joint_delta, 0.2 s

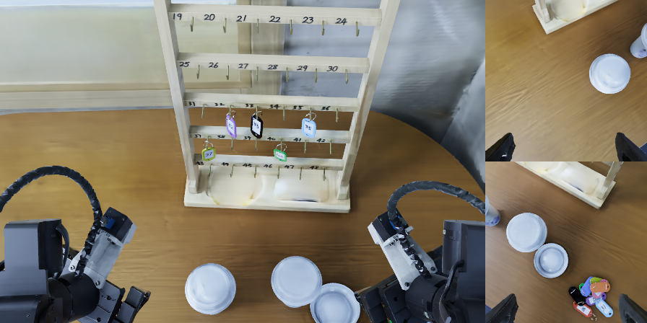R joints -3 61 56 -55 -18 -28, 261 -191 184, 49 28 -83, 50 -87 0, 93. L joints 3 62 56 -56 18 28, 260 189 183, 48 -29 -83, -50 -86 2, 93. Camera -2 -2 947, 51 2 -86, 1 -100 -2

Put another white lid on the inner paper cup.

done
